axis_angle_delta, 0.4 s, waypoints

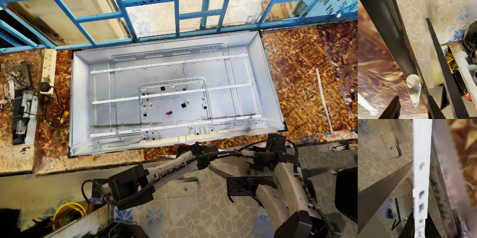R 126 -313 7, 4 20 -98, 97 -26 -1, 14. L 135 12 30, 3 31 -95, -99 14 2, 34. Camera 150 -4 866, 20 2 -98, -2 -100 -2

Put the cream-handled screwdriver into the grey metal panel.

right position: 0.0 0.0 0.0; rotation: -0.38 -0.69 -0.61 0.1; gripper: 0.0
left position: -0.2 0.1 -1.8; rotation: -0.98 0.07 0.19 6.0; gripper: 3.4
